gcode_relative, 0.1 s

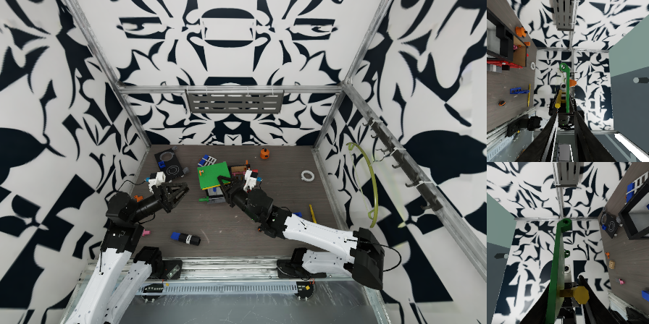R 235 25 335, 69 72 -1, -1 0 -100, 30. L 201 152 343, 54 -84 3, -3 1 100, 27. Camera -129 -46 891, 63 -2 -77, -1 -100 1

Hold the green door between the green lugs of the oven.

T1 G91 G1 X0.0 Y0.0 Z0.0 A0.0 B0.0 C0.0 S0.0
T2 G91 G1 X0.0 Y0.0 Z0.0 A0.0 B0.0 C0.0 S27.6
